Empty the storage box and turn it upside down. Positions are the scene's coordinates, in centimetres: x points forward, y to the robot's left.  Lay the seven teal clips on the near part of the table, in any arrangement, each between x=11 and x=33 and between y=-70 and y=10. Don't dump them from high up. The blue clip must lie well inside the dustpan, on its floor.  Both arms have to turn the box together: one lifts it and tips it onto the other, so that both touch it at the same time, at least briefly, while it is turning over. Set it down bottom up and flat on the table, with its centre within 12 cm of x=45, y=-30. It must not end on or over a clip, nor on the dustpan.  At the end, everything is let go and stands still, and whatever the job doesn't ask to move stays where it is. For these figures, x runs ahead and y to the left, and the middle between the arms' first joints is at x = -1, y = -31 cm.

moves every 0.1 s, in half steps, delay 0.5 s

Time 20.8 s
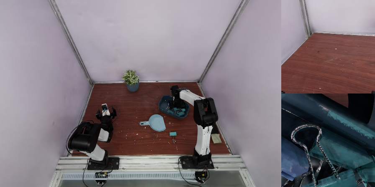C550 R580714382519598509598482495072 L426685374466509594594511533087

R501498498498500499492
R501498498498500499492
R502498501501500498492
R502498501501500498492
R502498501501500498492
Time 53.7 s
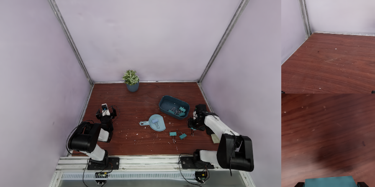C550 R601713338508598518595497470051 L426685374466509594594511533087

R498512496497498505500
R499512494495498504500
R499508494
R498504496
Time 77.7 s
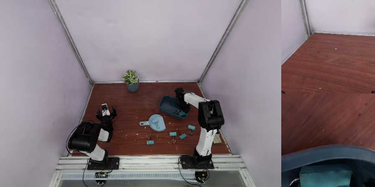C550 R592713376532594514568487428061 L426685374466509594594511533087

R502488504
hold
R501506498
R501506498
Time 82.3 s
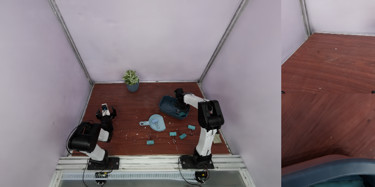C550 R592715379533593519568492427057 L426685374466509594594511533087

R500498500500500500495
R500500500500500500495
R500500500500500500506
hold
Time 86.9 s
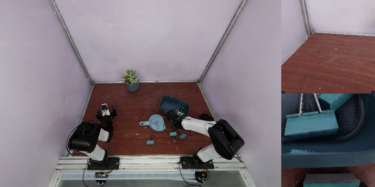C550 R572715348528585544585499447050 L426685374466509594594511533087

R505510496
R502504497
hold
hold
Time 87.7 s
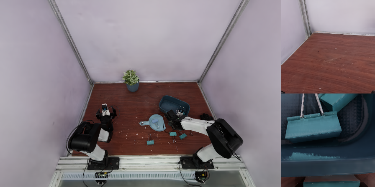C550 R572716348529585544585499447050 L426685374466509594594511533087

hold
hold
hold
hold
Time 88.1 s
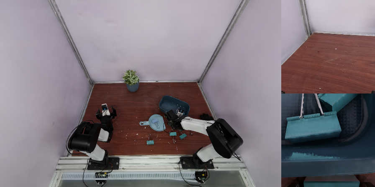C550 R572716348529585544584499447064 L426685374466509594594511533087

R499470502
R498442503
R498406511497498505500
R499380516496498509500
R505392518484498513500
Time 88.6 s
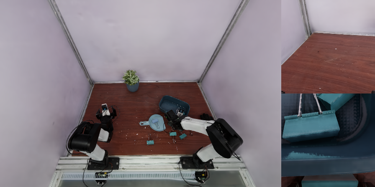C550 R572716348530585543584498447064 L426685374466509594594511533087

R511420512468496515500
R513456516448492521500
R511480524431488528500
R507500529425486534500
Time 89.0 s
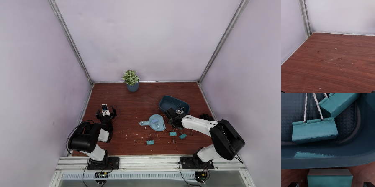C550 R571706350529585544584498446064 L426685374466509594594511533087

R502508523426484539500
R495510511430482540500
R492506504433482539500
R491502499442484536500
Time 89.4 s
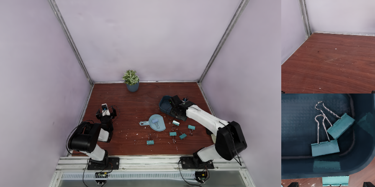C550 R574693359523593530582497443064 L426685374466509594594511533087

R491498492449488533500
R488494478462490525500
R488492471473492518500
R488492468483494515500
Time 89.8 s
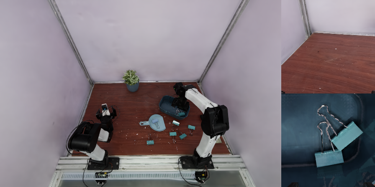C550 R577695369508600499584493446064 L426685374466509594594511533087

R489492476488496511500
R489492483492498512500
R491494489493498510500
R493494493496498509500
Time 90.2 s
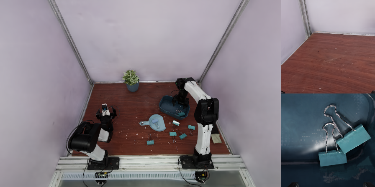C550 R578696371499598482586491450064 L426685374466509594594511533087

R497496498
hold
hold
hold
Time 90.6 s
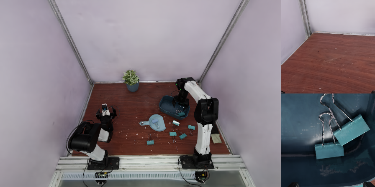C550 R577695369497597478587491452064 L426685374466509594594511533087

hold
hold
R500530493496498502500
R499558483493494507500
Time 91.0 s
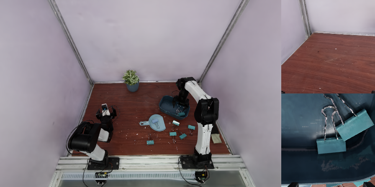C550 R576695368495597477588494453064 L426685374466509594594511533087

R499586476489492509500
R497596476491490511500
R494584494499492509500
R492574502503494507500
R493554507507496504500
R494542508505498503500
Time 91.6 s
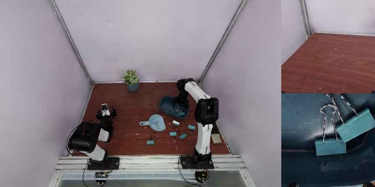C550 R576701365493596472589493454064 L426685374466509594594511533087

R496528507
R497520505
R497518501
R499516497
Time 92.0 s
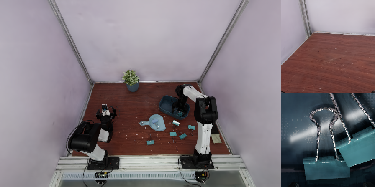C550 R576711363491595469590495457064 L426685374466509594594511533087

R499516497
R498516496
R499512497
R499508497
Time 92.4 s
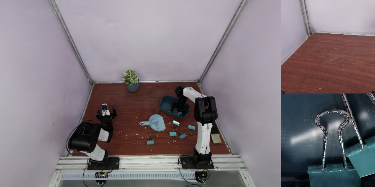C550 R576713364490595471590496457064 L426685374466509594594511533087

hold
hold
hold
hold
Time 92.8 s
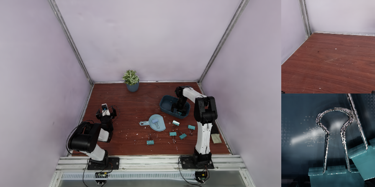C550 R576715364490595470591496458064 L426685374466509594594511533087

R499498497500500500495
R499498497500500500495
R499498497500500500492
R501496498500500500492
R500494500500500500492
R500494500500500500492
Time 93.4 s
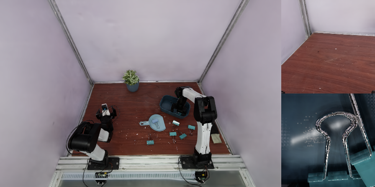C550 R576715364490595471591496458063 L426685374466509594594511533087

R500494500500500500492
R500494500500500500492
R500494500500500500495
R500494500500500500495
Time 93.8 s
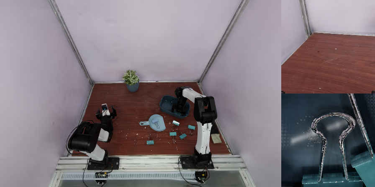C550 R576716363490595470591496458052 L426685374466509594594511533087

R500494500500500500506
R500494500
R499476502
R499458504
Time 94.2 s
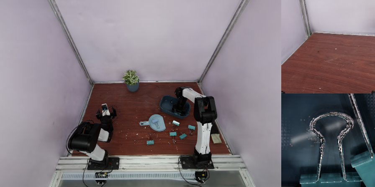C550 R576716363490595470591496458050 L426685374466509594594511533087

R499430509504500501500
R498410513507500500500
R491390503513496502500
R486376493518492502500
R479386477518486502500
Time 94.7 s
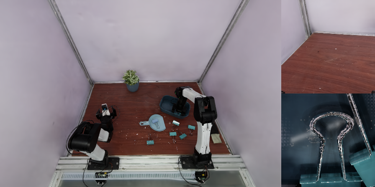C550 R576714363490595469591496458050 L426685374466509594594511533087

R472402469515482503500
R478442476511484502500
R486472488506490502500
R496490499504496501500
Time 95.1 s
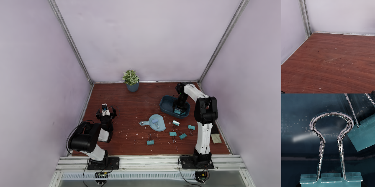C550 R575698365490596474591499459050 L426685374466509594594511533087

R497496505
R497496508506498499500
R497496508507498500500
R497496508507498500500
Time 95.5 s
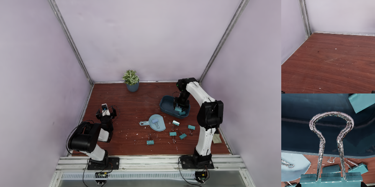C550 R572689361490597477594501465050 L426685374466509594594511533087

R497496508506498499500
R498496506
R498496506
R501496506
R501496506
R501498503
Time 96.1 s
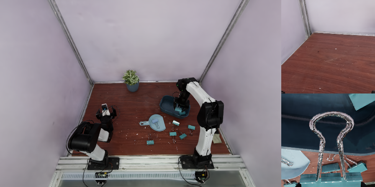C550 R572689361490597477594501465050 L426685374466509594594511533087

hold
hold
hold
hold
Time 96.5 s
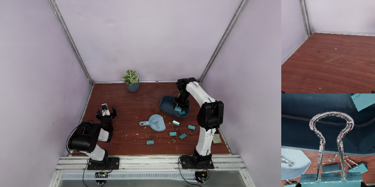C550 R572689362490597479594502466050 L426685374466509594594511533087

R490500479498478499500
R479500460497452498500
R463502430493422496500
R458508407490402493500
R457518395487390491500
R461524392488386489500
R462534395488386489500
R462544398488386489500
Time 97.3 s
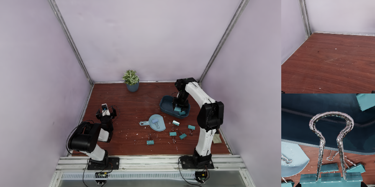C550 R568687359494598479599502483050 L426685374466509594594511533087

R460550401489386491500
R457556402489386491500
R459568410491394492500
R461578418491402492500
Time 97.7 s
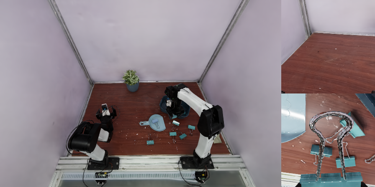C550 R558689343511597477592499540050 L426685374466509594594511533087

R480590451494436494500
R493596481498466496500
R503590502498488496500
R506584506498496496500
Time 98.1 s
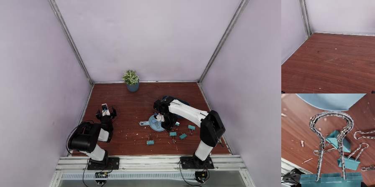C550 R548696327528595484552499585050 L426685374466509594594511533087

R508564503496500495500
R513544499496500492500
R514528497496502492500
R516524494492502490500
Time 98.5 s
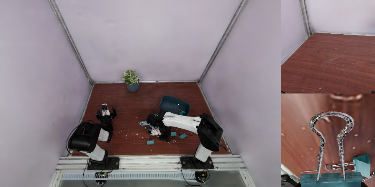C550 R544707320531595492526499596050 L426685374466509594594511533087

R520524492491502489500
R521522490491502489500
R518520491492500490500
R514510490494500494500
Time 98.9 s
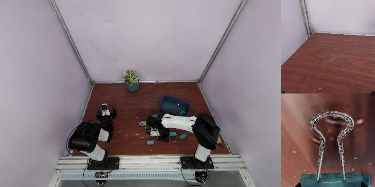C550 R543712322529596494525498597050 L426685374466509594594511533087

R506504494
R504502498
hold
hold
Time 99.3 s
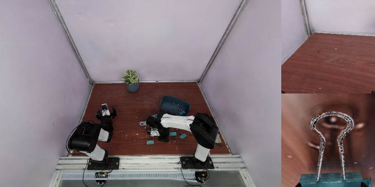C550 R544715321532594492526499597050 L426685374466509594594511533087

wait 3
R501500498500500500514
R501500498500500500514
R499498497500500500510
R498498499
hold
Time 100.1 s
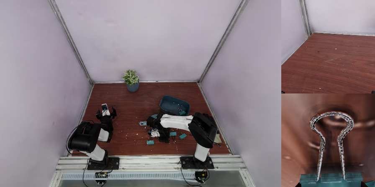C550 R545715321533594491526500597050 L426685374466509594594511533087

hold
hold
hold
R501466503
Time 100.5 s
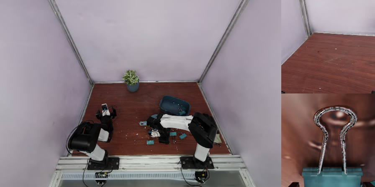C550 R545716320534594491526500597063 L426685374466509594594511533087

R503434507502504501500
R523410542509522508500
R545398576516542516500
R575406608523560520500
R585420621526568519500
R584438626527568521500
R581448631529570522500
R578462636532572524500
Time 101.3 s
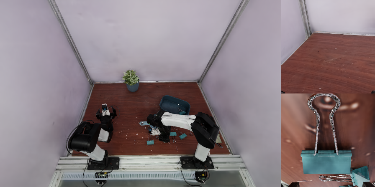C550 R548707326530595490535499594063 L426685374466509594594511533087

R573474643534574525500
R569494649533574527500
R567504653533574527500
R558504644534568525500
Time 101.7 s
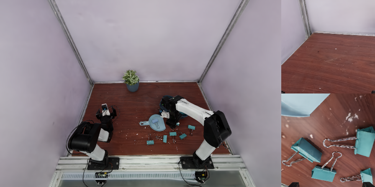C550 R565697345518598492569493572063 L426685374466509594594511533087

R550498637535564523500
R524492598528542519500
R504490565521524512500
R492488540516512508500
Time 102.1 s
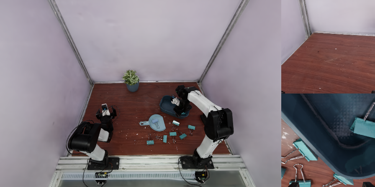C550 R581695364507600500592494539063 L426685374466509594594511533087

R489488531513506506500
R490490529511504505500
R493488529512504503500
R492490526511502502500
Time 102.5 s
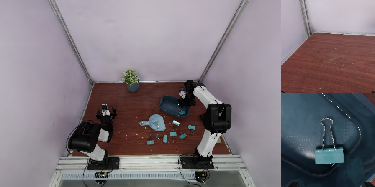C550 R589696376501600508599498513063 L426685374466509594594511533087

R495496518506500502500
R496500509
R498502503
hold
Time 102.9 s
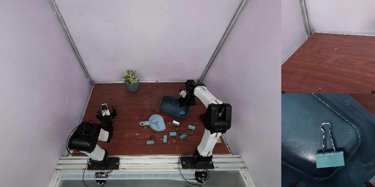C550 R589695378499599510599499511063 L426685374466509594594511533087

hold
hold
R499532502501494498495
R497564508502490497495
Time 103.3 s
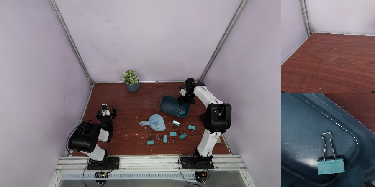C550 R588695380499599513599500511063 L426685374466509594594511533087

R496596509502484497492
R497610512502480497492
R499596516505484496492
R499576519507488497492
R501548517508492498492
R501534513508494498492
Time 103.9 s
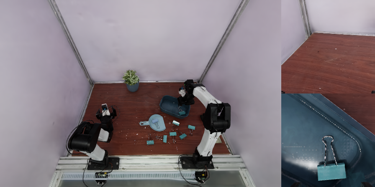C550 R587702381499599513599500513057 L426685374466509594594511533087

R502522504504496498492
R501516498501496498493
R503512495498496499495
R503510492
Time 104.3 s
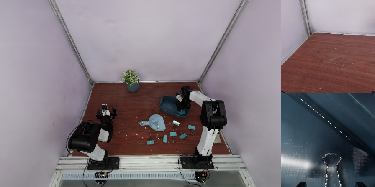C550 R587715382499599514598499518045 L426685374466509594594511533087

R502510489
R502510489
R502510489
R502510489
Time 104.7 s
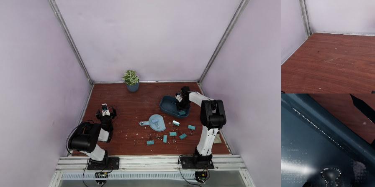C550 R587716384498599517598498518036 L426685374466509594594511533087

R502510489
R502510489497500498495
R502510489496500499495
R504508491497500498492
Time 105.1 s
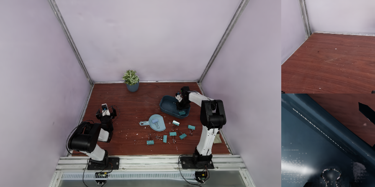C550 R587717384498599517598498519035 L426685374466509594594511533087

R504508491497500498492
R506508492497500498492
R508508491498502496492
R508508491498502496492
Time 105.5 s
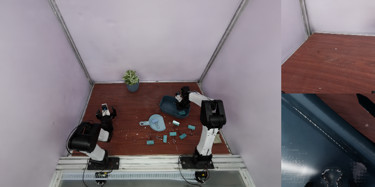C550 R586717384497599517598499520031 L426685374466509594594511533087

R508508491496502495492
R509508489495502497493
R509508489495502497494
R509508489495502497495
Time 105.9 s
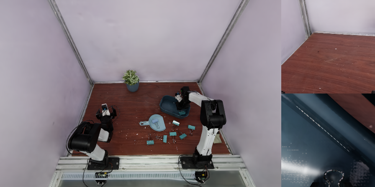C550 R586717384496598517598500521020 L426685374466509594594511533087

R507508490495502497495
R507508490495502497506
R507508490495502497500
R505484489495502497500
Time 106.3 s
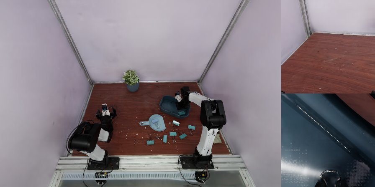C550 R585717384496598518598500521014 L426685374466509594594511533087

R502460487495502497500
R491416484
R481374482
R449346476503490499500
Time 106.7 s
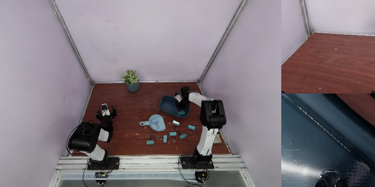C550 R585717384496598518598500521014 L426685374466509594594511533087

R427334466511480502500
R417354447508474503500
R421380438505472503500
R450418457503482502500
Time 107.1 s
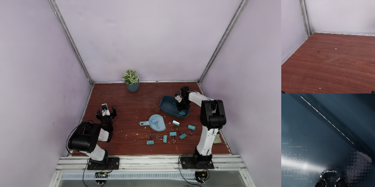C550 R585714381498599510598499522014 L426685374466509594594511533087

R477442477505490503500
R493452496508498503500
R498452506509500504500
R497452508511500505500
